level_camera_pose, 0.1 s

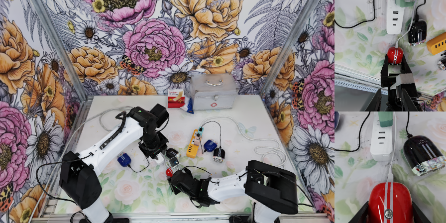R 28 860 340, -42 65 63, 84 2 54, 57. L -34 706 362, 24 97 -7, 78 -15 61, 29. Camera 881, 0 76 65, 100 0 0
R507715335458565563584502554057 L492677341524597493578485561029

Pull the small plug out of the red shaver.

R506709332452559565581500559016 L492681341524597491577486563028
